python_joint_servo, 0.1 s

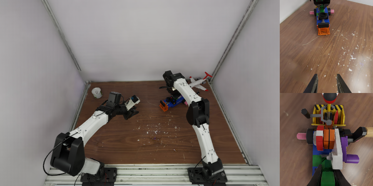R joints 18 143 140 -78 25 73, 509 -207 93, 25 -35 -90, -83 -55 -1, 22. L joints -20 83 57 -21 34 31, 332 92 169, 35 -71 -61, -90 -44 0, 33. Camera -110 37 879, 64 3 -77, 1 -100 -4
right.servo_j([0.320, 2.490, 2.437, -1.354, 0.437, 1.271])
right.gripper.move(0.022)
left.servo_j([-0.342, 1.446, 0.998, -0.365, 0.590, 0.544])
left.gripper.move(0.033)

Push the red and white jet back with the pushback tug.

right.servo_j([0.305, 2.512, 2.455, -1.345, 0.486, 1.233])
right.gripper.move(0.011)
